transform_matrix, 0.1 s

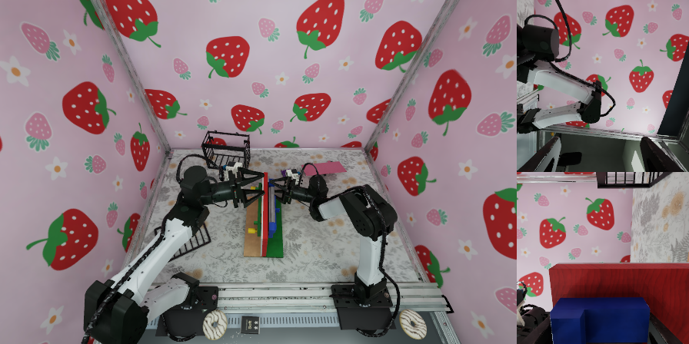R 377 -1 158, 29 96 0, 0 0 -100, 72. L 242 53 370, 21 -98 1, 14 4 99, 70. Camera -117 65 878, 62 -1 -78, -1 -100 0
right matrix: 0.958 -0.002 0.285 0.377 -0.285 0.003 0.958 -0.001 -0.003 -1.000 0.003 0.158; gripper: 0.072
left matrix: 0.968 0.143 0.205 0.242 0.202 0.038 -0.979 0.053 -0.147 0.989 0.008 0.370; gripper: 0.070

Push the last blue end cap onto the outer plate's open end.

right matrix: 0.986 -0.024 0.166 0.345 -0.166 -0.006 0.986 0.010 -0.023 -1.000 -0.010 0.154; gripper: 0.069
left matrix: 0.968 0.144 0.205 0.242 0.201 0.039 -0.979 0.053 -0.149 0.989 0.009 0.370
